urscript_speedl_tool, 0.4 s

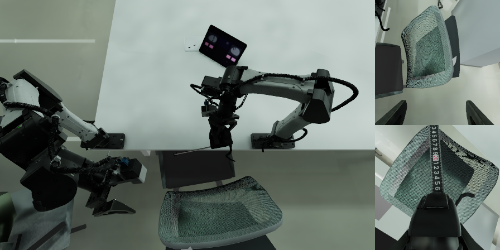R 122 675 186, -16 67 -73, 78 54 33, 43. L -130 475 -18, 68 64 -35, -4 -44 -90, 76. Camera 856, 0 95 32, 100 0 0

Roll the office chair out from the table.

speedl(in_tool([0.008, -0.006, -0.001, 0.09, -0.03, 0.29]), a=5) # right
rq_move(255) # right
speedl(in_tool([-0.062, -0.083, -0.003, 0.06, 0.02, 0.05]), a=5) # left
rq_move(50) # left
